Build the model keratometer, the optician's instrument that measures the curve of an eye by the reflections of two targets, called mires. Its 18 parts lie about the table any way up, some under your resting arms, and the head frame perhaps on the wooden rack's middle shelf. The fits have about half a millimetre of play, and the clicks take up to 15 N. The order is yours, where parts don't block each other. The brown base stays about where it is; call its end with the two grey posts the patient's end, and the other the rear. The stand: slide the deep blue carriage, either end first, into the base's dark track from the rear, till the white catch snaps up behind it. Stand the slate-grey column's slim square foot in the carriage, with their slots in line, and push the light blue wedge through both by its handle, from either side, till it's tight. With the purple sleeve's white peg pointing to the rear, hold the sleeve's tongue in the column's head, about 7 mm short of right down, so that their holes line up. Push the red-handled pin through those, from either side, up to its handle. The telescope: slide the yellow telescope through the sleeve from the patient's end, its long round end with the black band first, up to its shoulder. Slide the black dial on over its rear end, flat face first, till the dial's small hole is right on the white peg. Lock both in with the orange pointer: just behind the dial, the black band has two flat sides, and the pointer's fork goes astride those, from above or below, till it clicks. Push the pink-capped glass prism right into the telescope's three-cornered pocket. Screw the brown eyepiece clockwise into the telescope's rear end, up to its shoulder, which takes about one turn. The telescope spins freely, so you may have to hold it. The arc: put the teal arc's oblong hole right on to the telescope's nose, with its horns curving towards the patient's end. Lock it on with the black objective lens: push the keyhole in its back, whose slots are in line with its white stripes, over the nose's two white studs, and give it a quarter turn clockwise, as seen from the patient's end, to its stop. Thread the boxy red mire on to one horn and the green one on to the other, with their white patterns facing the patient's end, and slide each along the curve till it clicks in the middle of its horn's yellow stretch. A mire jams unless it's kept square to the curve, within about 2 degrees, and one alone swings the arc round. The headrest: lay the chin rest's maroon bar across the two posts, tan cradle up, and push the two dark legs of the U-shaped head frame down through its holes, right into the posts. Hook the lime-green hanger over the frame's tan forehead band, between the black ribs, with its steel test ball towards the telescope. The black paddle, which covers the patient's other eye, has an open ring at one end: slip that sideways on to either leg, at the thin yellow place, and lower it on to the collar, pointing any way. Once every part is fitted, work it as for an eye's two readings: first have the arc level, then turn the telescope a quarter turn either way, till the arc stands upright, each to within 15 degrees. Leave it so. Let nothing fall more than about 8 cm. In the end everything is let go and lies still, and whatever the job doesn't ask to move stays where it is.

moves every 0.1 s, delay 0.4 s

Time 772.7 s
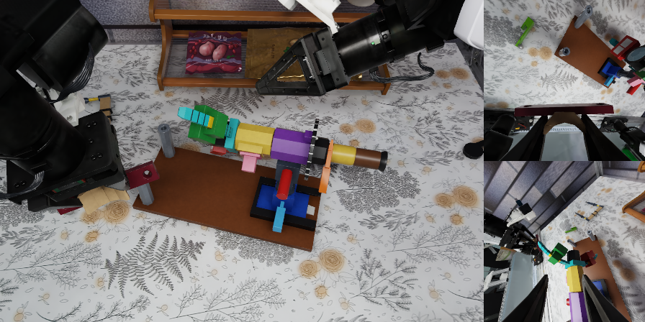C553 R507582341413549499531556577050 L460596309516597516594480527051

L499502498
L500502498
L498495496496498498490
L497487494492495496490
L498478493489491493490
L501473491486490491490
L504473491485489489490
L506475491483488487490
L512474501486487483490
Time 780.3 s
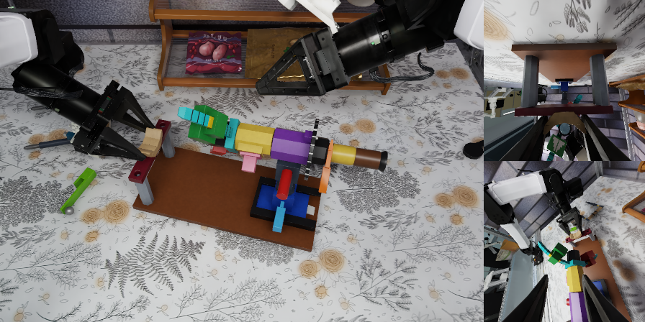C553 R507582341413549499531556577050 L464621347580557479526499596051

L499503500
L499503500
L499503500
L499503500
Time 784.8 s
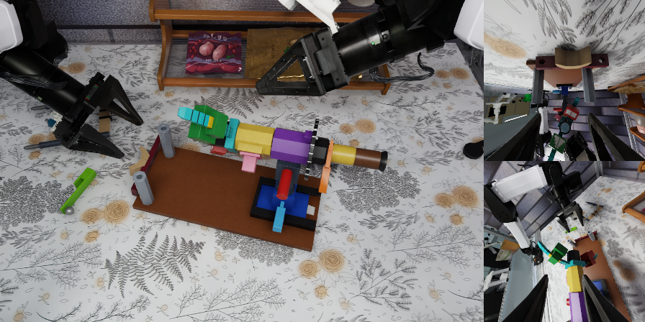C553 R507582341413549499531556577050 L455620350574564479529498596065

L504466499513504497500
L508469499509502495500
L509472498506500494500
L510471498505500493500
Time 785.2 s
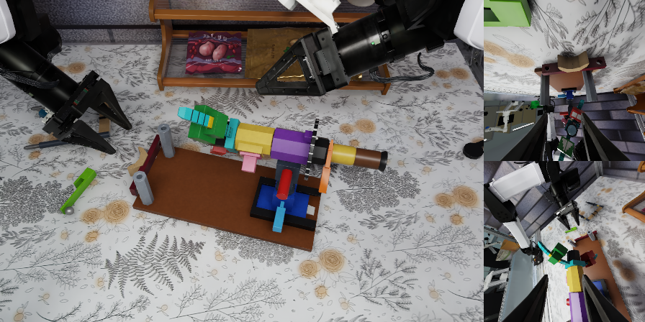C553 R507582341413549499531556577050 L452620349567571479538492592050

L511471498505500493500
L511472498504499493500
L510477498502499493500
L507485499500499494500
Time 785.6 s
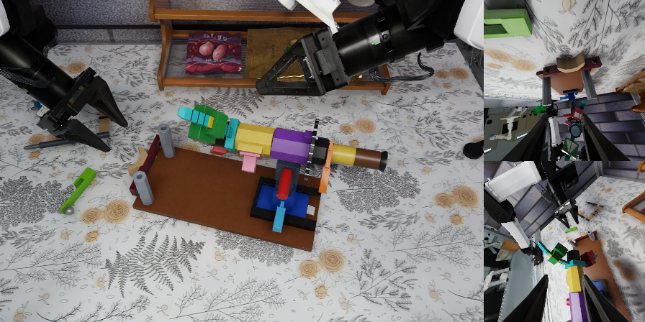C553 R507582341413549499531556577050 L450619349565574480541489591050

L504493500499499496500
L502498500
hold
hold
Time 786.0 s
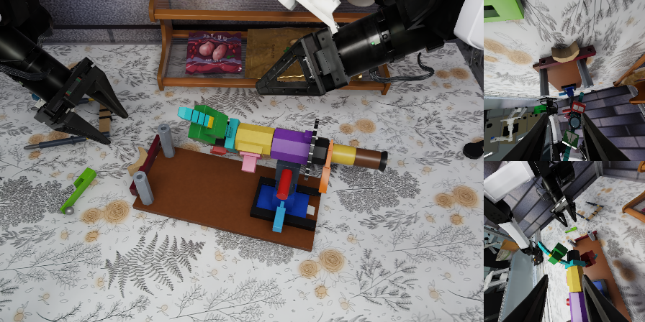C553 R507582341413549499531556577050 L452613349566573483541483590050

L499502501
L499502501
L499502501
L499502501
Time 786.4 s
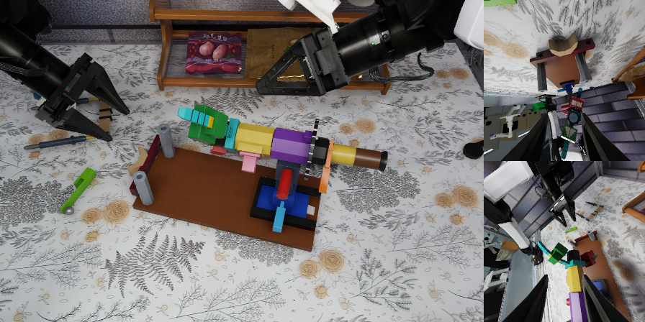C553 R507582341413549499531556577050 L453611349569570483540482590050

L499502501
L499503501
L499503500
L497505501506504504500
L494507502512507508500
L491511505517510512500
L490512505521512514500
L488511508524513515500
L486512511525514516500
L485513515525513517500
L485515517525513518500
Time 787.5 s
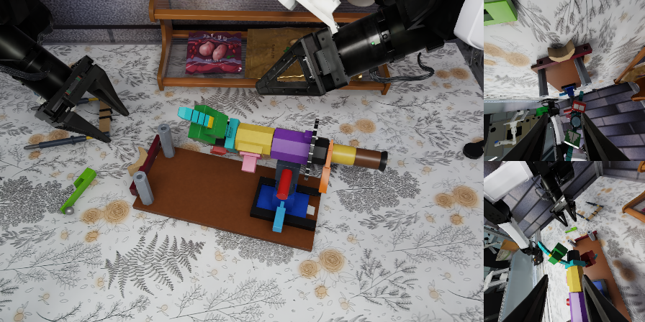C553 R507582341413549499531556577050 L452613349565575485545478586050

L484515518525513519500
L483514520526513519500
L482513523527512520500
L482511524527512520500
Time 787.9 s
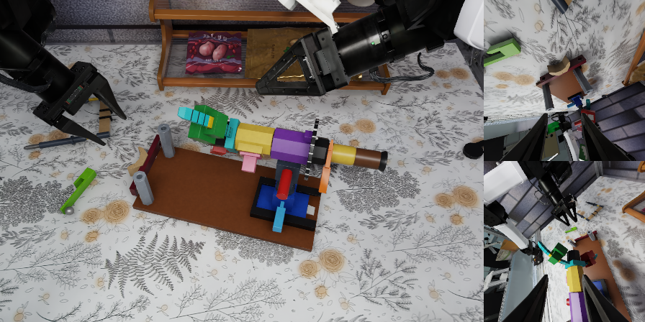C553 R507582341413549499531556577050 L450616350555583492557470577050

L482510526527511521500
L482508528527511521500
L482506528527510521500
L481504529527510522500
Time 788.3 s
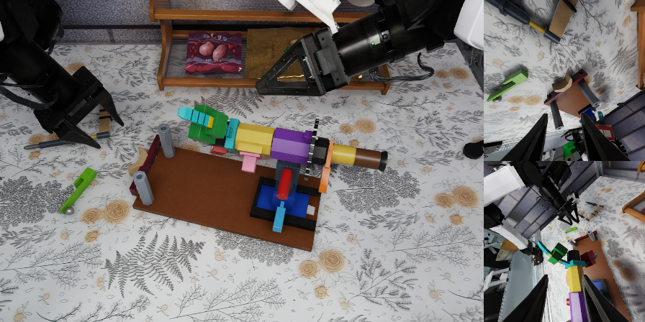C553 R507582341413549499531556577050 L446621353541591502570467563050

L482501529528510522500
L482498530528509522500
L483494529528508522500
L484492529528508523500
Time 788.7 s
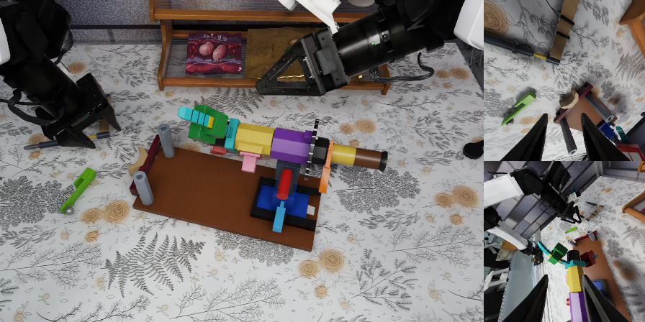C553 R507582341413549499531556577050 L443626356527595515582469549050

L486490529529507523500
L487488529529507523500
L488490529524504518500
L490490529520502513500
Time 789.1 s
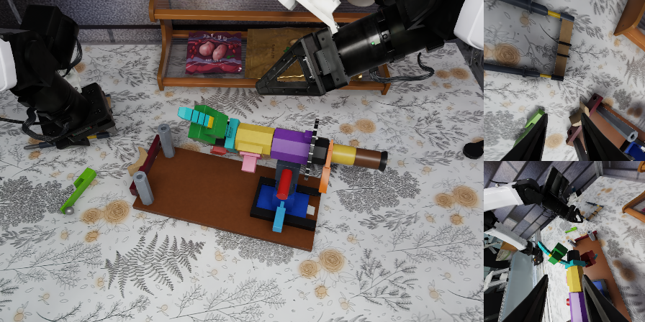C553 R507582341413549499531556577050 L439630359510594532592479533050

L491490527517501509500
L493496522513500507500
L494501517510500506500
L495504516508500506500
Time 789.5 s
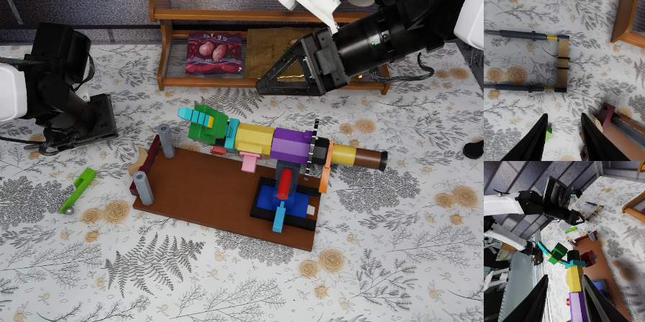C553 R507582341413549499531556577050 L437632363498588547597490522050

L495508514507500506500
L495508512506499505500
L496505510506499504500
L496502508506499504500
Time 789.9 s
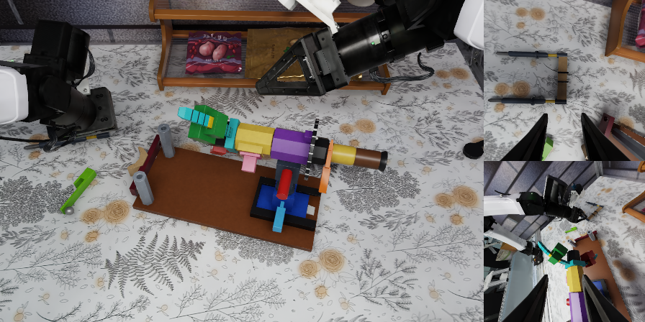C553 R507582341413549499531556577050 L436630368495584554598492520050

L496501507505499503500
L496502507505499503500
L497501507505499503500
L497501506504499503500
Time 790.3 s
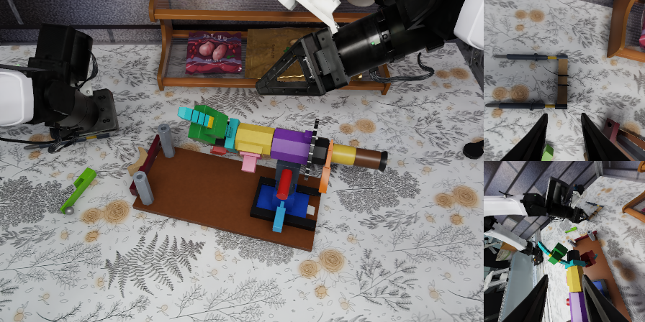C553 R507582341413549499531556577050 L436632369494583555598494519050

L498500505503499502500
L499499504
L500499503
hold
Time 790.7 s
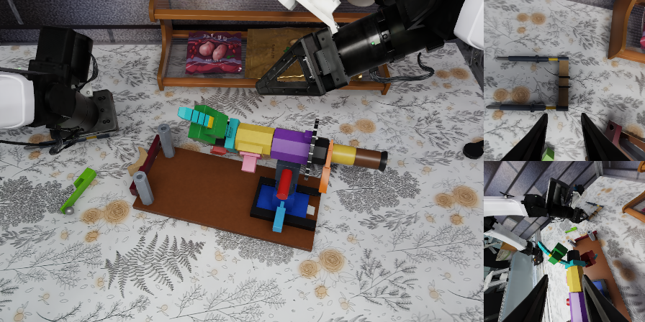C553 R507582341413549499531556577050 L435633370493582557598495519050

hold
hold
hold
hold
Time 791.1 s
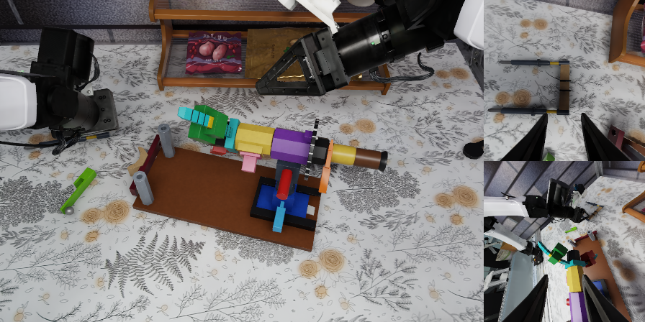C553 R507582341413549499531556577050 L435632371491580559598496520050

R502488501505504497500 L502500499497506502528
R505475503510508495500 L504500499494512504528
R508461499513511495500 L505498500493516505515
R511448496516512496500 L506495501493518505500
R512442494516513497500 L507492502494519504500
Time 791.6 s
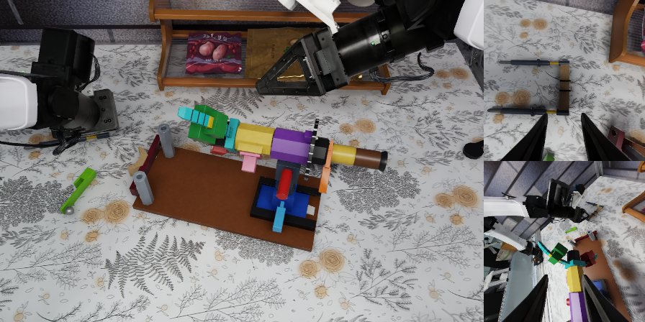C553 R507582341413549499531556577050 L435633371491580559598496520050

R509459497511510498500 L505493501495514503500
R509467492509510497500 L504494500494514502500
R510471487508509496500 L504495499494514502500
R511465481511510496500 L504493499494516502500
